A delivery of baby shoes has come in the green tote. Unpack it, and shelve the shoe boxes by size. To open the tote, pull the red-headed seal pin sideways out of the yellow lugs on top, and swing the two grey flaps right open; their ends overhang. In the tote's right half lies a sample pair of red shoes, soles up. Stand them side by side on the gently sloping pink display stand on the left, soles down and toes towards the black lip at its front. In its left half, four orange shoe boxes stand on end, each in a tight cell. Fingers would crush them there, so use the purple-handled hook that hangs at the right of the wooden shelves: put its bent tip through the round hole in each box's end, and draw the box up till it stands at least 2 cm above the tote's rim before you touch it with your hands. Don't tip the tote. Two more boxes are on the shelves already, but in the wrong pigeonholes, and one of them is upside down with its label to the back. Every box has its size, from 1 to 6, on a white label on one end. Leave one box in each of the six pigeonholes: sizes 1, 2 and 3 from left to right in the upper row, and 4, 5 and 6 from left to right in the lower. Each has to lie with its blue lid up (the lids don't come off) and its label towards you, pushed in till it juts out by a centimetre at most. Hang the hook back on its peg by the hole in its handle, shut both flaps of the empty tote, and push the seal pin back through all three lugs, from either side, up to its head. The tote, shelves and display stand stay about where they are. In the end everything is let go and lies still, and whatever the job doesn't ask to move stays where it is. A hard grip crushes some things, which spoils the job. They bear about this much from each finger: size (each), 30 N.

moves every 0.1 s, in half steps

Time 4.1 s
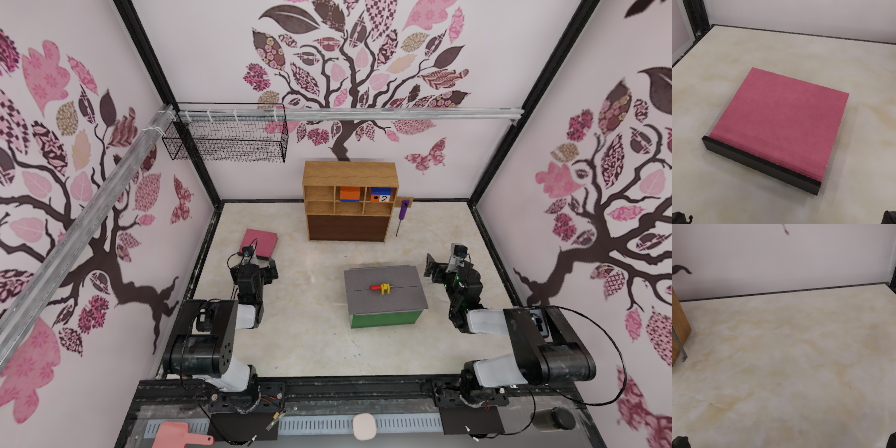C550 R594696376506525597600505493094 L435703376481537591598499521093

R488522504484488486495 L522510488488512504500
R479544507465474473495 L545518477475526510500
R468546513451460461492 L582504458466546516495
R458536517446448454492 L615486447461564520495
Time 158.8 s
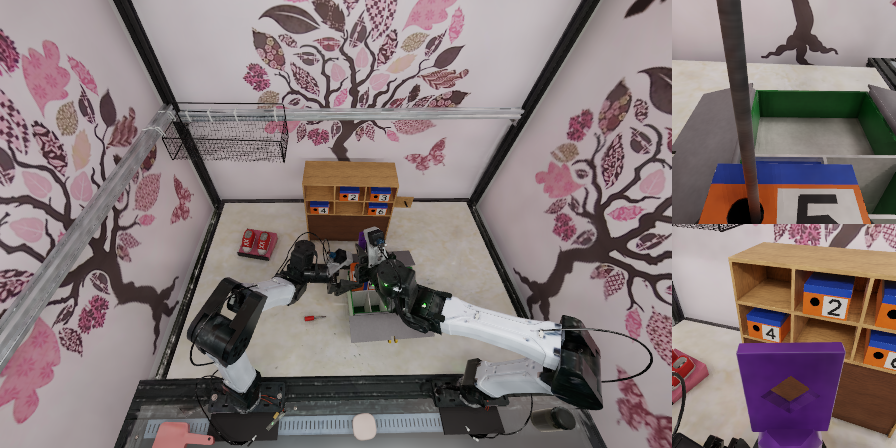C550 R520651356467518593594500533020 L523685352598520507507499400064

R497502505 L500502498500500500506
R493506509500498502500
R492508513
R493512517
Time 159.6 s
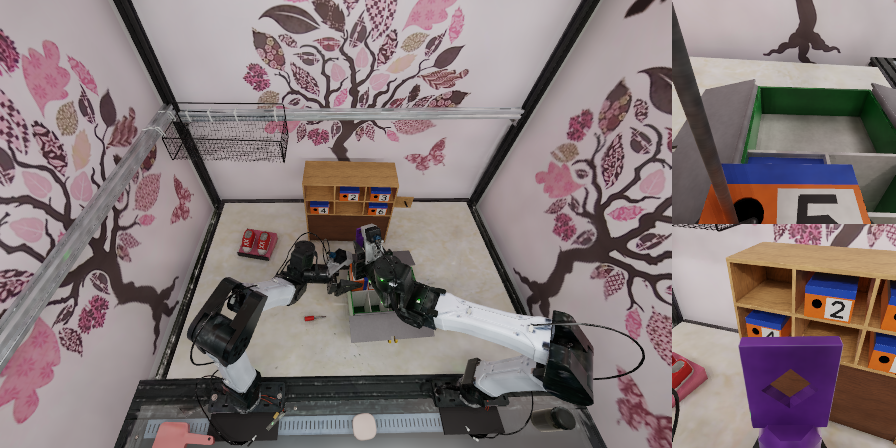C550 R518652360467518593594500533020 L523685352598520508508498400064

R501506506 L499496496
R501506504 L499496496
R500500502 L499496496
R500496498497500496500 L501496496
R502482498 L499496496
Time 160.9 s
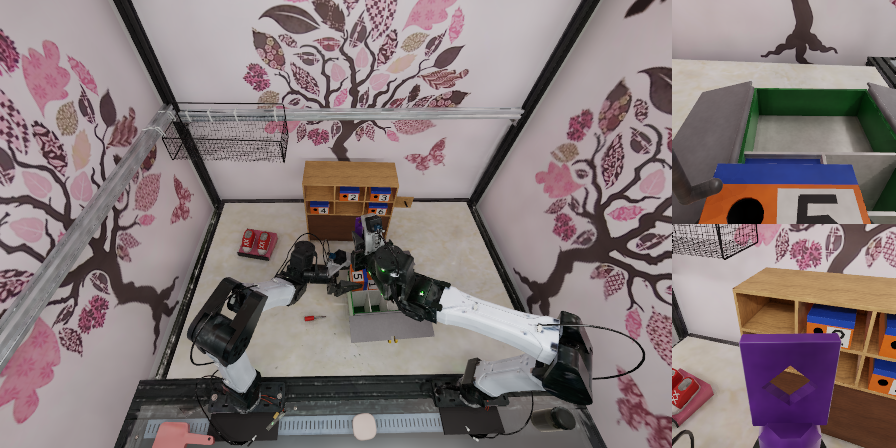C550 R517643361467516593594502533020 L523685351598520507507499400064

R509510491495500495500
R509506491
R507502493
R506502497
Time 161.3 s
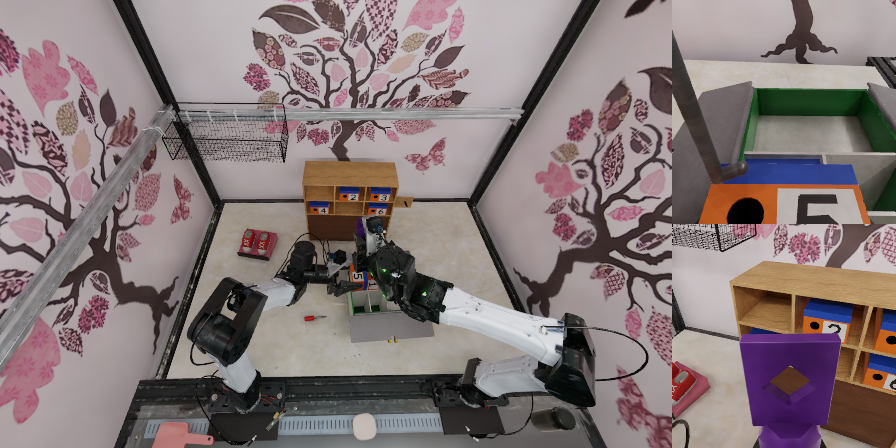C550 R519643360467518593594500533020 L523685351598520507507499400064

R502504500
R500504500
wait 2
R516504501500496498500
R533504501499492494500
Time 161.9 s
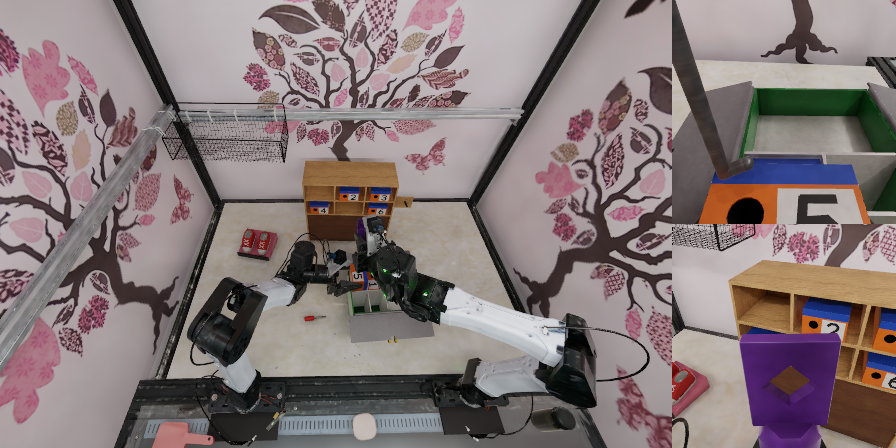C550 R520643360467518593594501533020 L523685351598520507507499400064

R571500501499490494500
R606498501499490492500
R618502501499492492500 L500486498496500503500
R613506500499490492500 L499474496495500505500
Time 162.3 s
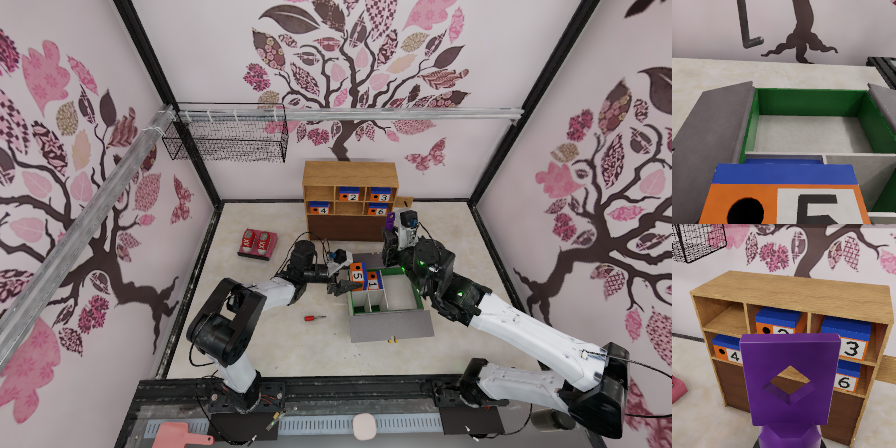C550 R539639361469516594595502531020 L523684351598520507507498400064

R579516501497492492500 L499440492495502505500
R553524504495494493500 L498416488497502505500
R514528502495492493500 L488412486499504504500
R496532501495490493500 L477418483499506504500
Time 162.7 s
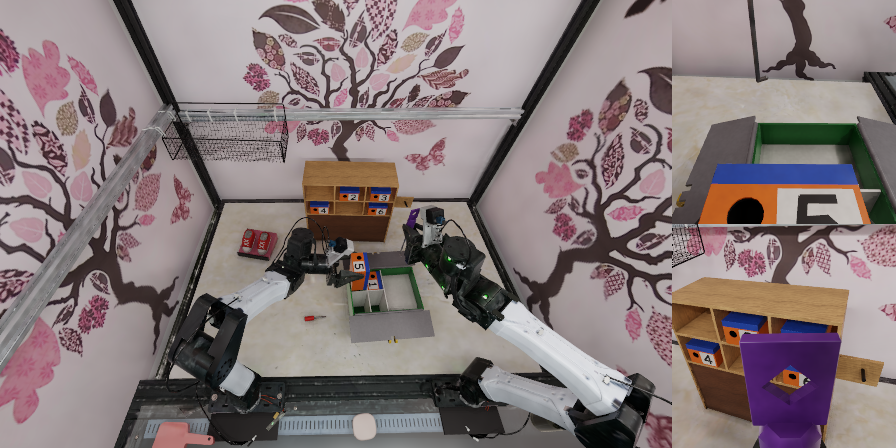C550 R550638362470515594595502530020 L522668351598520507507500400064

R490528500495492493500 L435460484499506504500
R492524499497494492500 L399494488498504502500
R494520501497496494500 L376534498500496502500
R494518501497496494500 L376562498500492500500
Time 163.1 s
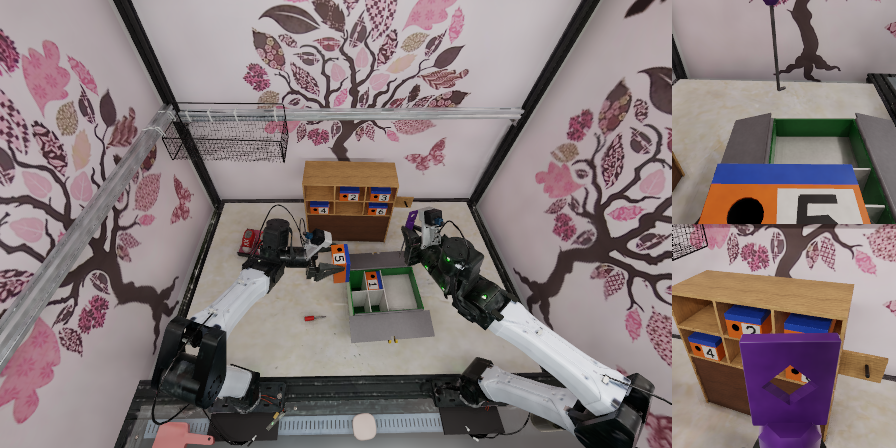C550 R549639362469517594595502531020 L506663352597520512512503401064

R494516501497496494500 L385590500500488502500
R496510503 L389600506502484500500
R498508502 L392600509506480499500
R500508502 L394600511506480499500
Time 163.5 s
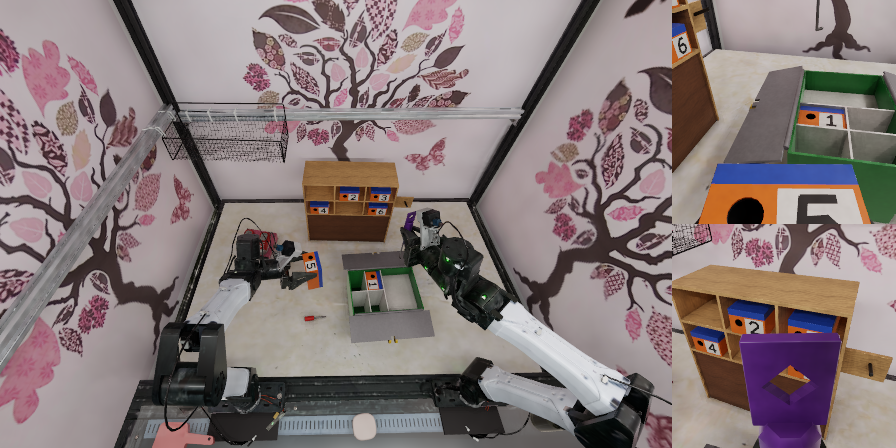C550 R549640362468518593594500533020 L486676355594521526526501403064

R498506502 L409602515508482499500
R500504502 L421606515508484501500
L454608505504492499500
L480604499502498500500
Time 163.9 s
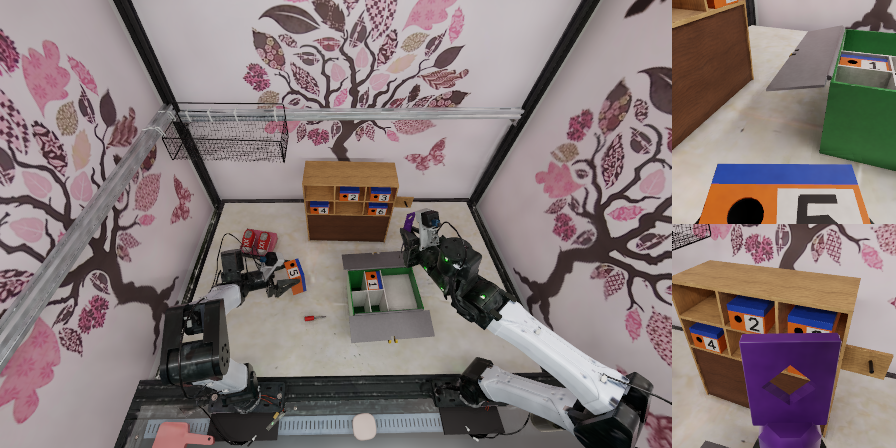C550 R549641362468519593594500533020 L473692358590522536537501407064

L499582492502504498500
L502562489499504496500
L502536489
L502522489
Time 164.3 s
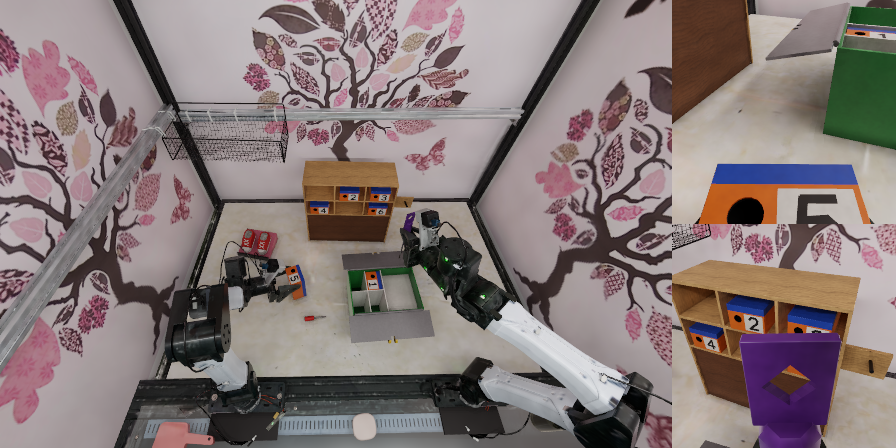C550 R549641362468519593594500533020 L473699358590522537537501407064

L504516487
L504518485497504496500
L504520485495504497500
L503520483493504495500
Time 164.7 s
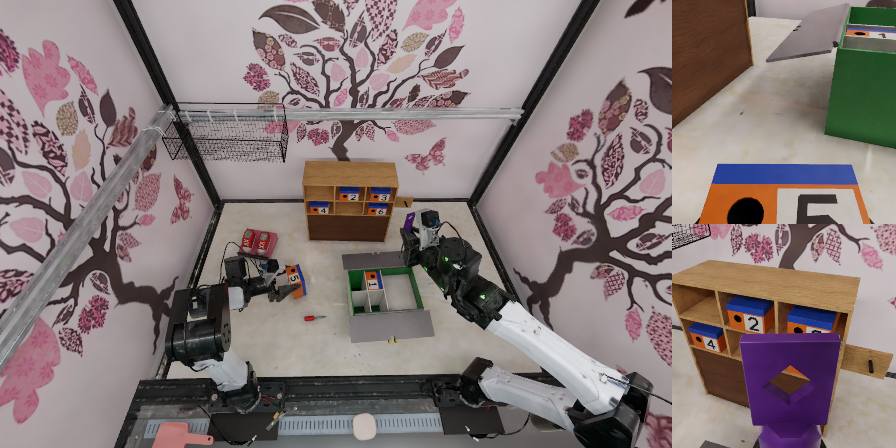C550 R549641362468519593594500533020 L473699358590522537537502407064

L504518485495504497500
L503512491
L501504496
L500500500
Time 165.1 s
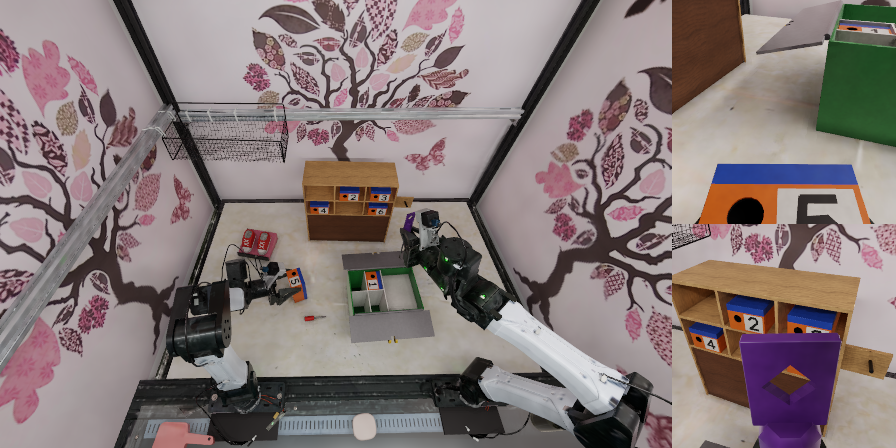C550 R549641362468519593594500533020 L473701356591521535536500407064

hold
L500500500500500500530
L498500500498500500530
L498502502498498500518
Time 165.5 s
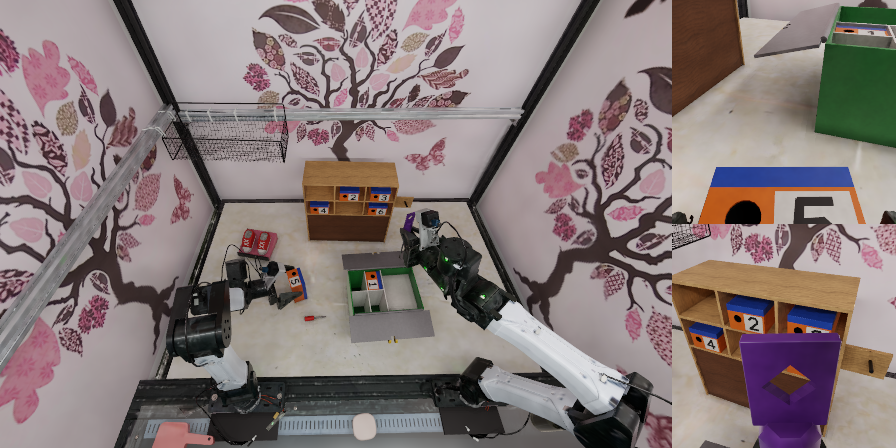C550 R549641362468519593594500533020 L473701356592520534535501406093

hold
hold
hold
L499516494488498516500
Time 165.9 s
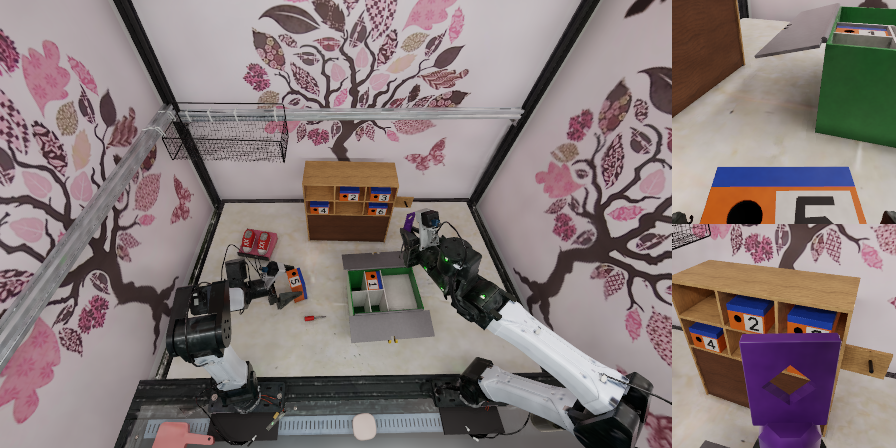C550 R549641362468519593594500533020 L473701356592521534535500406093

L500528488479498534500
L496526488474498553500
L492518489472498565500
L489516483466498578500
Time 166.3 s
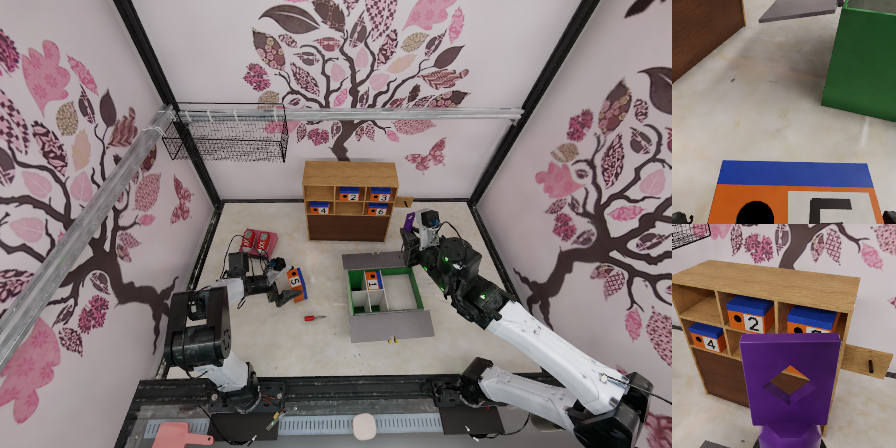C550 R549641362468519593594500533020 L473702357585542533536499407093

L482522477458496590500
L477520473457494596500
L471516472457492600500
L465512469457492600500
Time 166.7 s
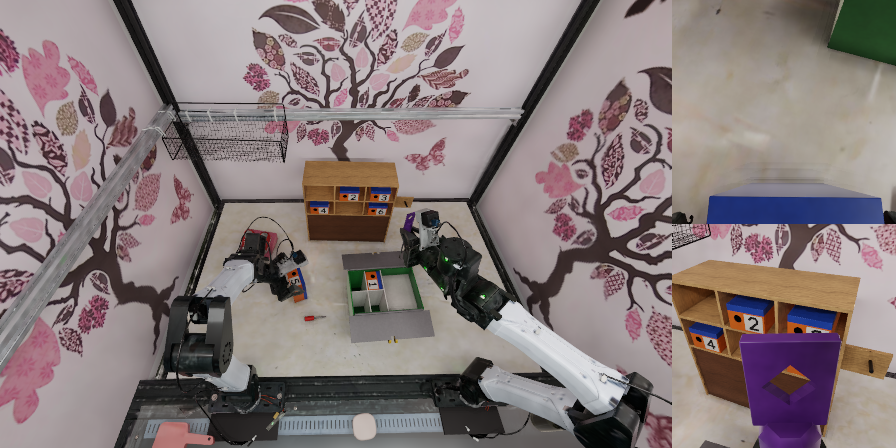C550 R549641362468519593594500533020 L474702357559577522535500406093

L459506470460490602500
L455506473458488602500
L453510469458488604500
L453506471459490600500
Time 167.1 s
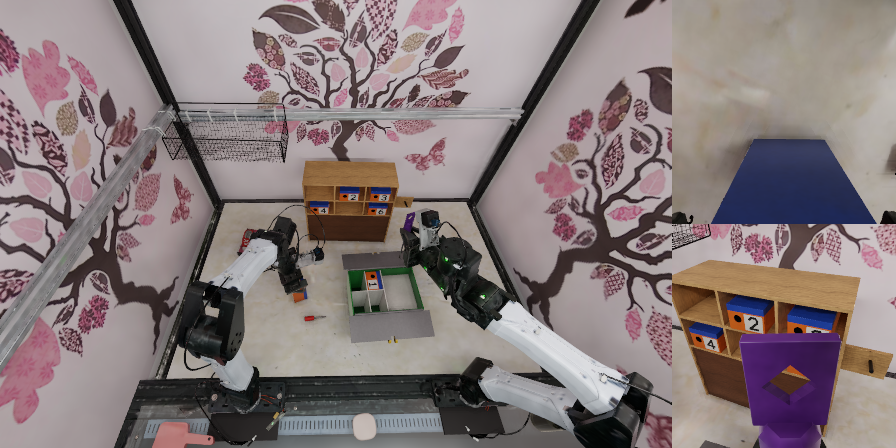C550 R549641362468519593594500533020 L474702357520598508535501406093

L455496473463492597500
L465492481472494575500
L475492486481498556500
L475492482488498536500
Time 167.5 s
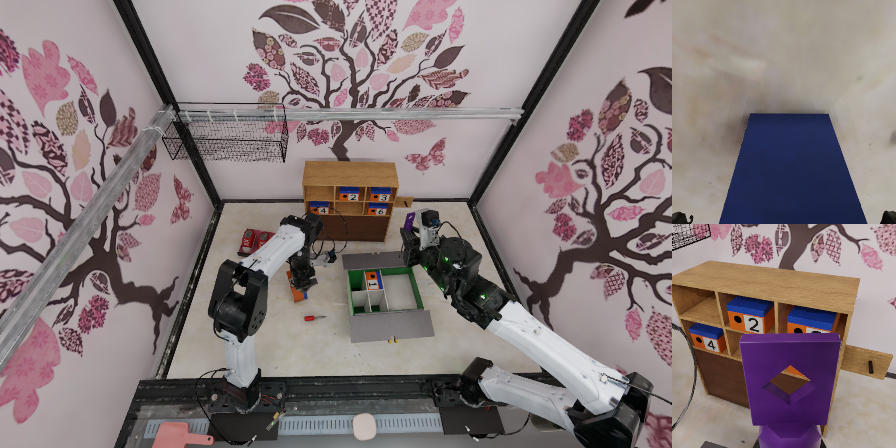C550 R549641362468519593594500533020 L474702357490599497535500406093

L475490484492498526500
L475488486495498519500
L482490491496500515500
L485492492498500512500
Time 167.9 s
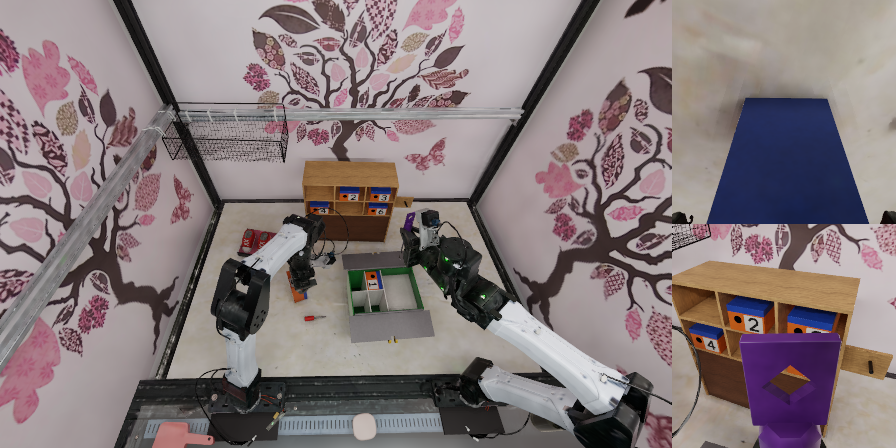C550 R549641362468519593594500533020 L473702356485599495536500407093

L487492494498500511500
L489494496497500509500
L493496497499500506500
L495498497
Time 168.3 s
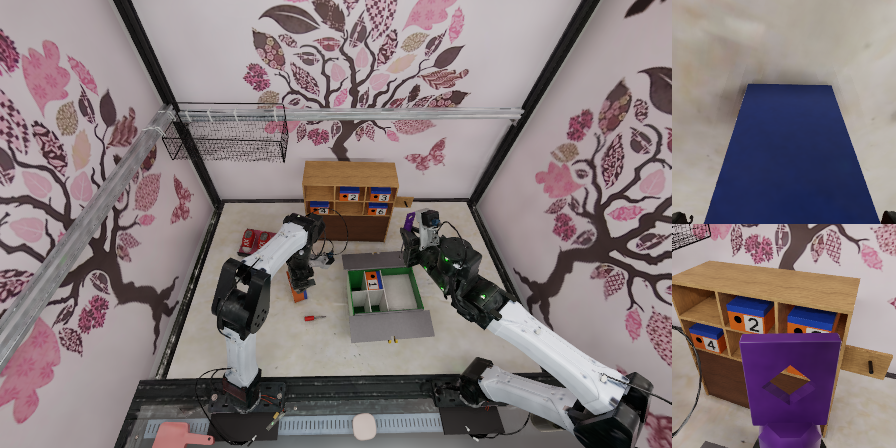C550 R549641362468519593594500533020 L471701356481598494536501407093

hold
hold
hold
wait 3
L500500500500500498495
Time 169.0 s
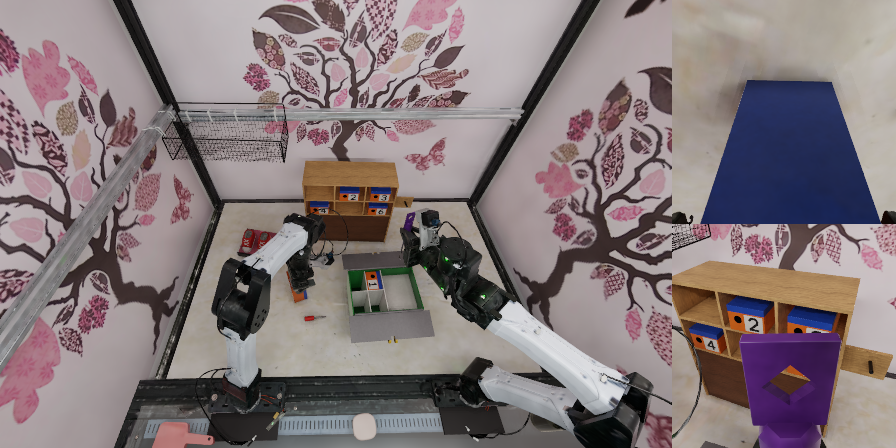C550 R549641362468519593594500533020 L471701356480598494536501407092

L500500500500500498495
L502500500500500498492
L500502500500502500492
L500500500500500500492
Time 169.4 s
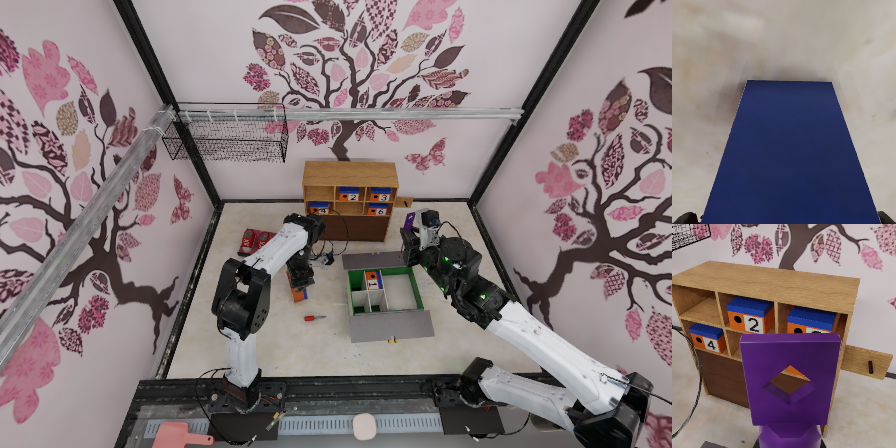C550 R549641362468519593594500533020 L471701356480598494536501407081

L500500500500500500492
L500500500500500500492
L500500500500500500492
L500500500500500500492
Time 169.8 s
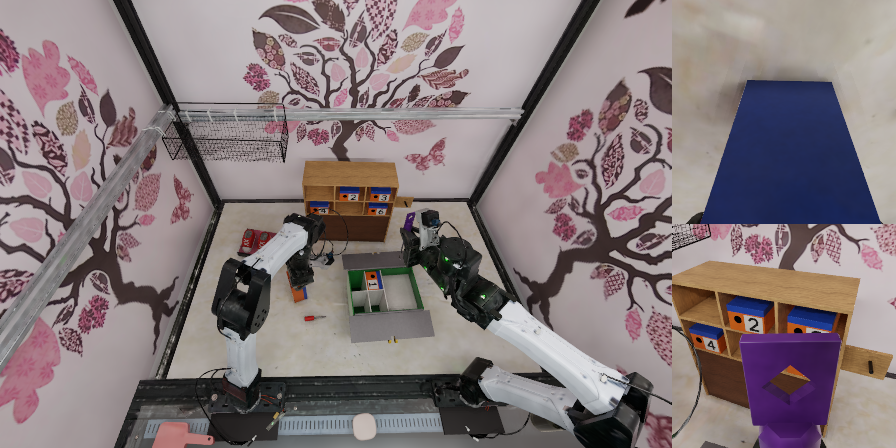C550 R549641362468519593594500533020 L471701356480598494536501407069

L500500500500500500492
L500500500500500500492
L500500500500500500492
L500500500500500500492
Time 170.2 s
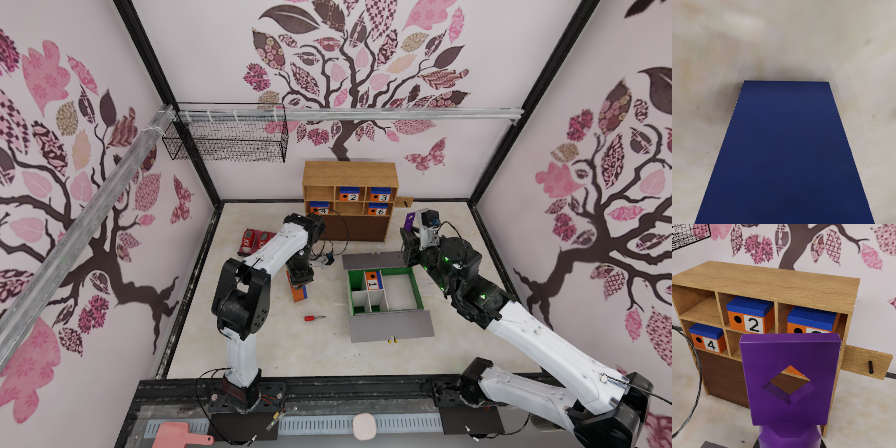C550 R549641362468519593594500533020 L471701356480598494536501407064

L500500500500500500495
L500500500500500500495
L501484504504498501506
L499466506509494505500
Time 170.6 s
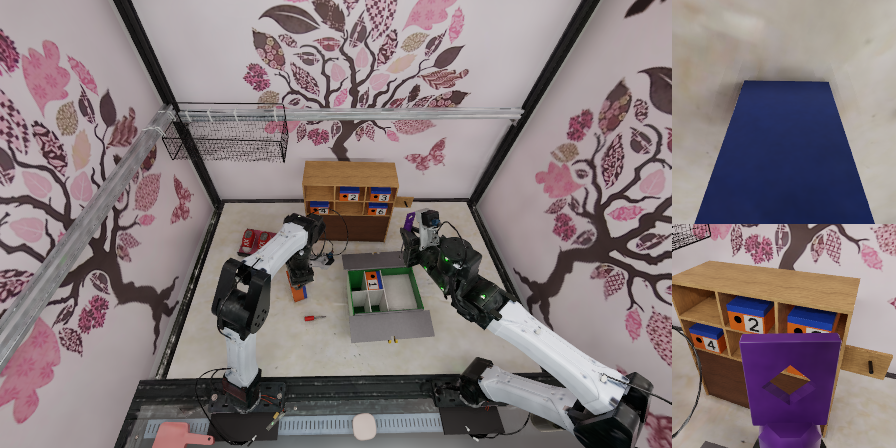C550 R549641362468519593594500533020 L471701356480598494536501407064

L520442521533486503500
L538420536557478501500
L558404547578474494500
L568396556593468487500
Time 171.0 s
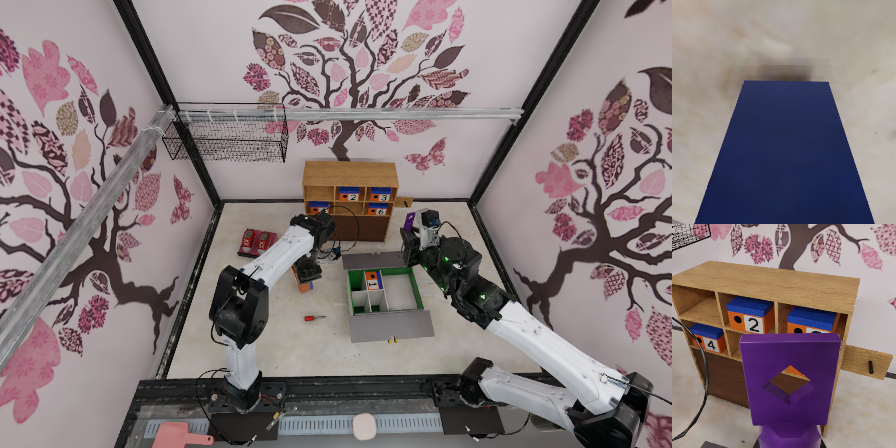C550 R549641362468519593594500533020 L476694358478597508540517410064

L568404558596462479500
L566416558595460473500
L567422562593458463500
L567418566594456455500
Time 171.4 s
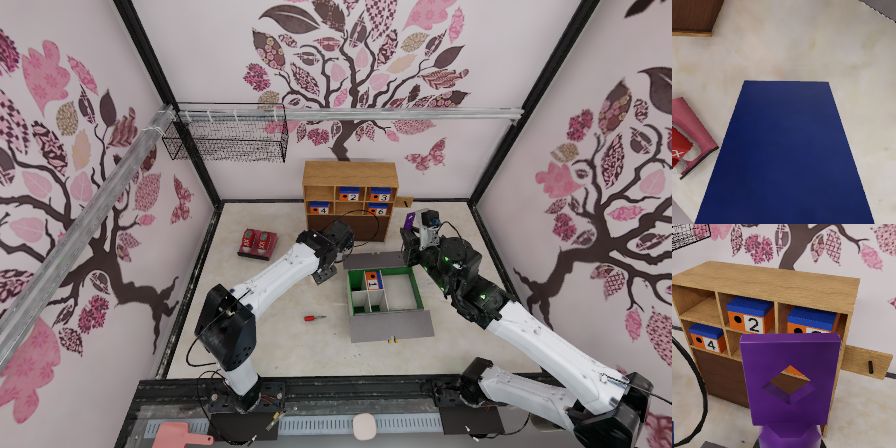C550 R549641362468519593594500533020 L488685361483587547555547431064

L570414568594456444500
L572408568595458438500
L571410564592458429500
L573408563589460423500
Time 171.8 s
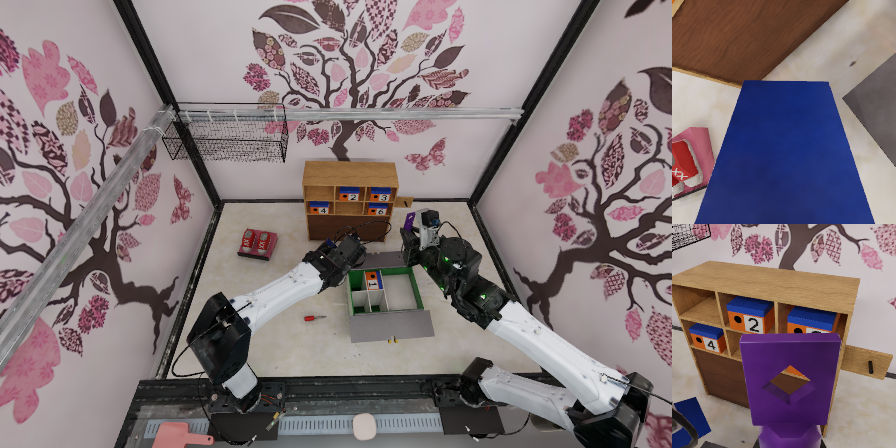C550 R549641362468519593594500533020 L498682366491569572574553458064

L570408560586460415500
L570406558583462410500
L567410552578464404500
L567420550574468403500
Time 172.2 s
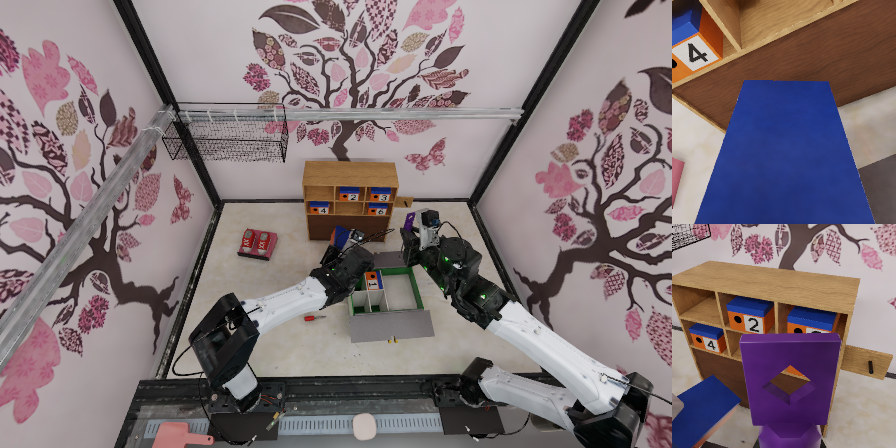C550 R549641362468519593594500533020 L509679371500545589592534483064

L562440547563472411500
L558456543552478419500
L541456554539484439500
L525454565532490456500
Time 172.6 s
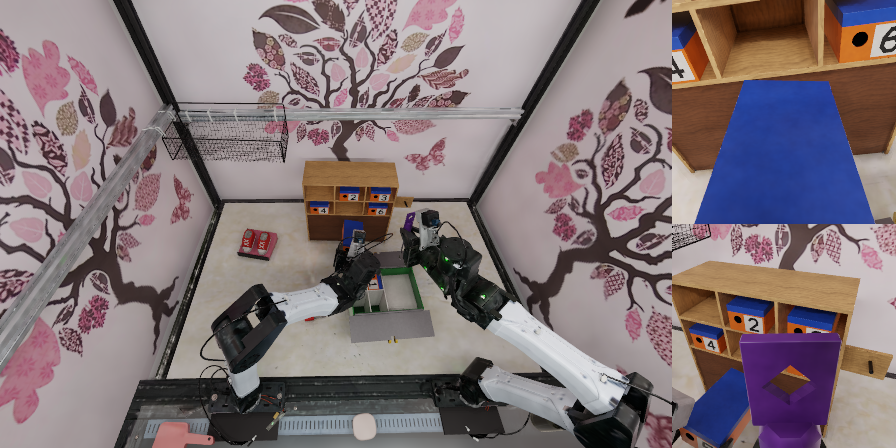C550 R549641362468519593594500533020 L517681376503530595599511494064

L510450563524490470500
L504444564520490474500
L505440546519494479500
L511444529517498481500
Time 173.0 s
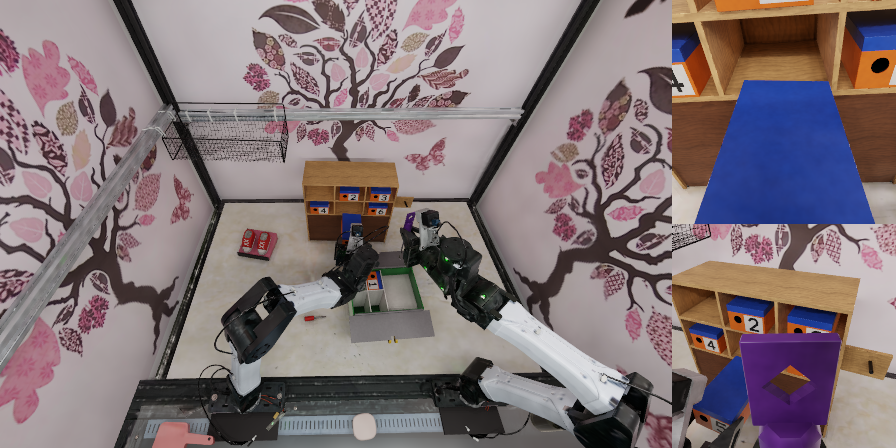C550 R549641362468519593594500533020 L517680383500527596600506498064

L511452518516500483500
L511456517514500484500
L511456517514500484500
L511456517514498486500
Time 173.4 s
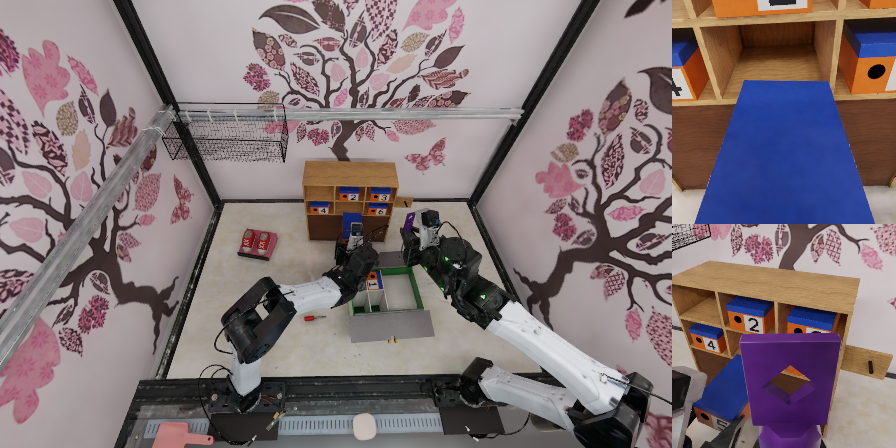C550 R549641362468519593594500533020 L517679384501525597600505498064

L508460515514498486500
L506470511510498488500
L501484506507498495500
L498494502
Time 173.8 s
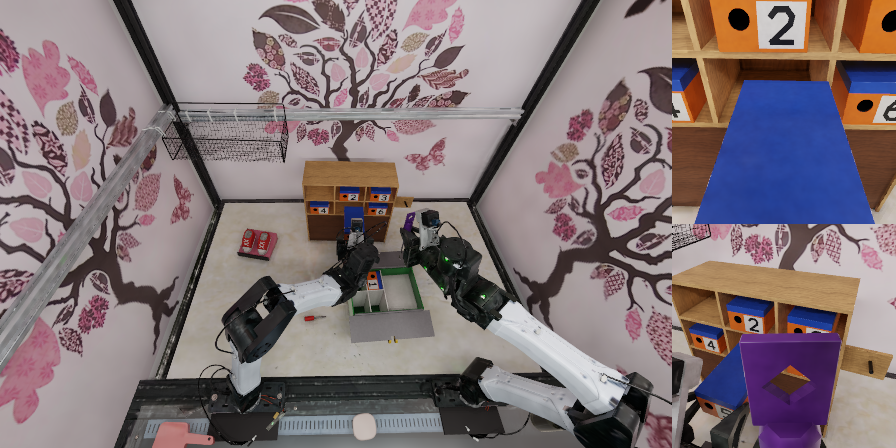C550 R549641362468519593594500533020 L518675385502521598600499498064

hold
hold
hold
L498502498
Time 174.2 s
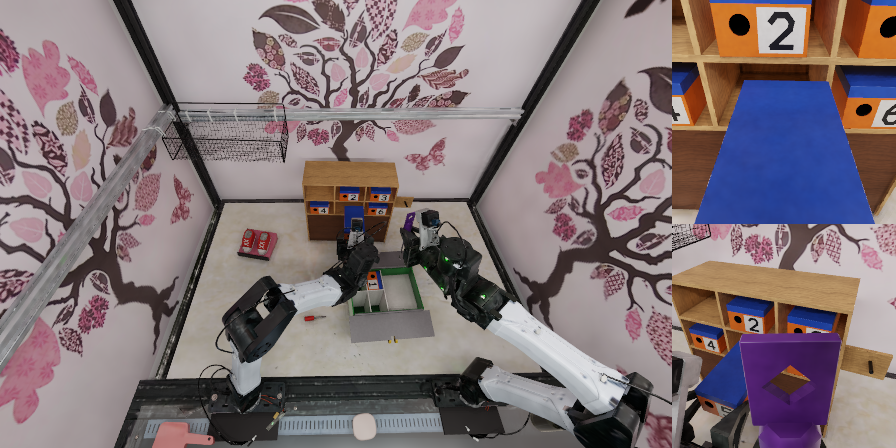C550 R549641362468519593594500533020 L518674385502520598600499498064

hold
hold
hold
hold
